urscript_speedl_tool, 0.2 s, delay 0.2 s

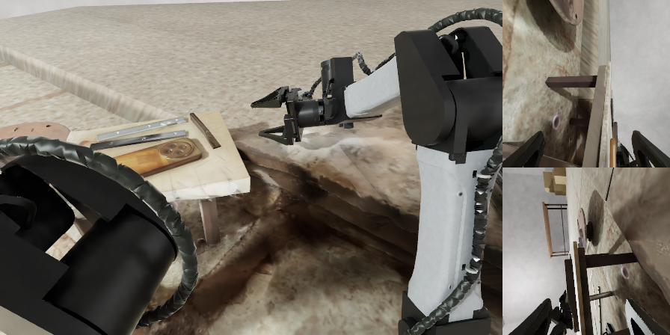R 12 326 605, -95 22 23, 22 97 -3, 70. L -383 336 359, 0 24 97, 13 -96 24, 84. Camera 408, -1 61 80, 100 2 0

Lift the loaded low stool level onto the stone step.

speedl(in_tool([0.015, 0.010, 0.035, 0.12, -0.03, 0.06]), a=5) # right
rq_move(65) # right
speedl(in_tool([0.010, -0.007, -0.004, -0.06, 0.08, -0.13]), a=5) # left
rq_move(26) # left
